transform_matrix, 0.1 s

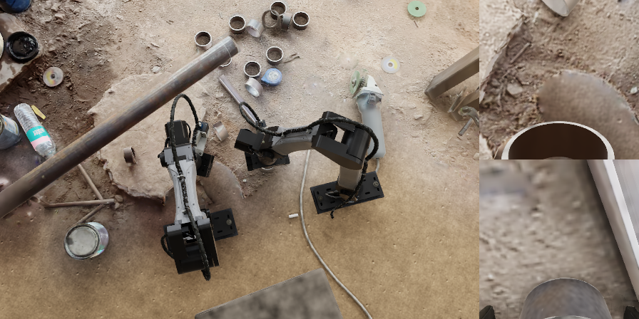R 169 -21 17, 11 -1 -99, -6 -100 1, 87. L 183 180 123, 16 -25 -95, -53 -84 13, 58. Camera -210 167 1445, 27 -7 -96, -25 -97 0
right matrix: 0.992 -0.065 0.108 0.169 -0.064 -0.998 -0.013 -0.021 0.108 0.006 -0.994 0.017; gripper: 0.087
left matrix: 0.831 -0.532 0.163 0.183 -0.486 -0.837 -0.251 0.180 0.270 0.129 -0.954 0.123; gripper: 0.058

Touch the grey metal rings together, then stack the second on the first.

right matrix: 0.993 -0.063 0.096 0.167 -0.062 -0.998 -0.014 -0.023 0.097 0.008 -0.995 0.027; gripper: 0.088
left matrix: 0.832 -0.530 0.165 0.183 -0.484 -0.838 -0.251 0.178 0.271 0.129 -0.954 0.122; gripper: 0.017
